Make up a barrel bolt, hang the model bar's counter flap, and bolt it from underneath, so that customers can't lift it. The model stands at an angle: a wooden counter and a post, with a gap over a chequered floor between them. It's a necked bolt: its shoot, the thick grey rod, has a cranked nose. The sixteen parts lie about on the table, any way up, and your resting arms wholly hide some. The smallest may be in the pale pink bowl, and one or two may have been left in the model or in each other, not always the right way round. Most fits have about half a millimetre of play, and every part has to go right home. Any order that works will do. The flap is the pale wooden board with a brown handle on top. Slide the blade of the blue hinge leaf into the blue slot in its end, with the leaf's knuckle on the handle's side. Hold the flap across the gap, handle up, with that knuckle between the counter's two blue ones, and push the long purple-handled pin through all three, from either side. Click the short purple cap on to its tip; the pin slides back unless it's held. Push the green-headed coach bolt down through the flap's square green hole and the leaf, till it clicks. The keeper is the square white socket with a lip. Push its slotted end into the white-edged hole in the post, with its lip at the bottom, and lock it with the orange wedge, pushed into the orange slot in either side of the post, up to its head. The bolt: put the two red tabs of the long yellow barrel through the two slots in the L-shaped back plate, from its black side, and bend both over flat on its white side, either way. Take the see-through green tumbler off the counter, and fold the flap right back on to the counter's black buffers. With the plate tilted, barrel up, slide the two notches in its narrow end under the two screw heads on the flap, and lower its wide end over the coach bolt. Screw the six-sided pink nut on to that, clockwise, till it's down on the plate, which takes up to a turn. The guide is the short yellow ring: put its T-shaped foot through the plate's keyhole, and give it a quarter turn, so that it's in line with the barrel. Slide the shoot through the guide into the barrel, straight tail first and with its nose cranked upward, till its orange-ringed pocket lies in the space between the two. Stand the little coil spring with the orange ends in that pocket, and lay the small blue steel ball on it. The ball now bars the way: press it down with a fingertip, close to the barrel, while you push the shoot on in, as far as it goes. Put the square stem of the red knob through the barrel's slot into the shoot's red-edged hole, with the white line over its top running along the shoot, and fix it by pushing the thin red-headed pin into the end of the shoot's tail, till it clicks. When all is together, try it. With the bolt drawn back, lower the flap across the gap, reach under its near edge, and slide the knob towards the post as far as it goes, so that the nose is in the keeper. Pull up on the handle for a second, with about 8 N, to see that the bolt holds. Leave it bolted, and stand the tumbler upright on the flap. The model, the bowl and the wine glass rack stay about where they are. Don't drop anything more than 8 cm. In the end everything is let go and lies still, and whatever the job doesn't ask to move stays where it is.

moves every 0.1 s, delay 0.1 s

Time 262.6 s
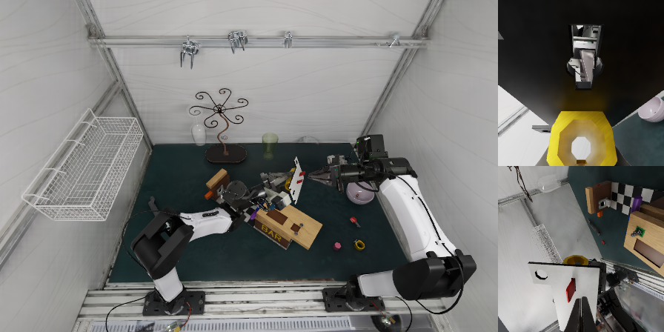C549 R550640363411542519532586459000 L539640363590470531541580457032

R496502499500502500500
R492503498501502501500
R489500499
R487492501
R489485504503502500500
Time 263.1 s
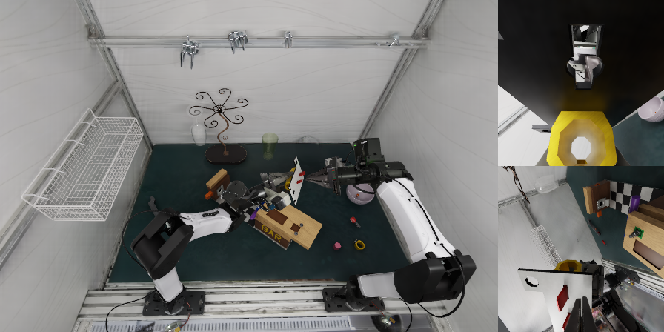C549 R548643363411541519531585458000 L539640363590470531541580457032

R492484506502503499500
R493482507501503499500
R493480508501503499500
R492482508
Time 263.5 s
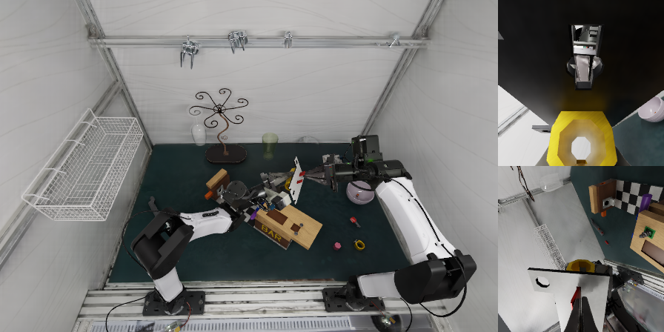C549 R545640364411540520530586459000 L539640363590470531542580458032

R492482508 L501501499
R493483505 L503501496
R495484502 L504502495
R502485496503501500500 L504503495
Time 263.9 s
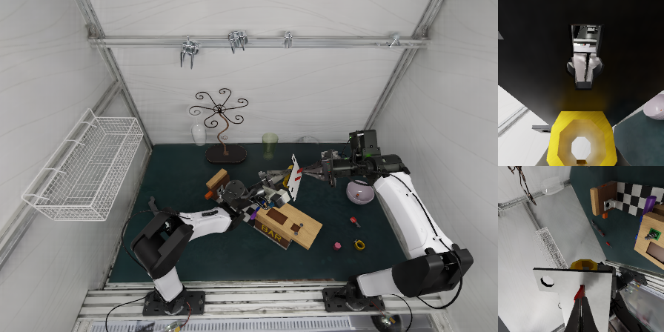C549 R544638366411542520530585457000 L537639365589469534544580459032

R507484493503501500500 L504503495
R507487483504500500500 L504503496
R504489474504500500500 L503502497
R501493464504499500500 L501501499
